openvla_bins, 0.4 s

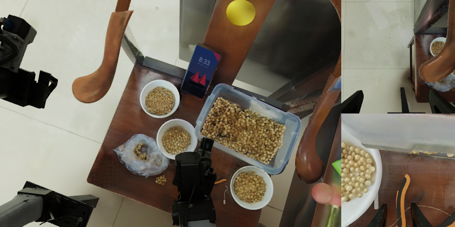R 74 148 832, 16 -25 96, 95 31 -8, 34. L -281 -77 601, 16 -23 96, 94 33 -8, 92. Camera 871, 0 -24 -97

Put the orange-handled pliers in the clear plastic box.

129 129 129 127 128 128 95 128 128 128 128 128 128 255
